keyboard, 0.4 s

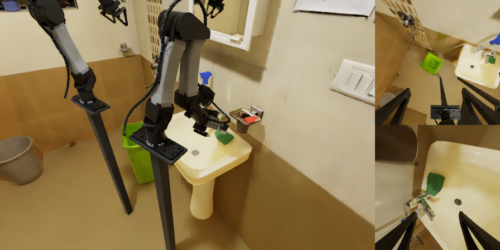R 111 526 681, 49 79 38, -47 60 -64, 78. L -332 145 1032, 29 88 39, 78 2 -63, 93. Camera 638, 0 60 80, 100 0 0

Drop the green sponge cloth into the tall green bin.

R> d1 f30 w6 i3 e6 j2 x1
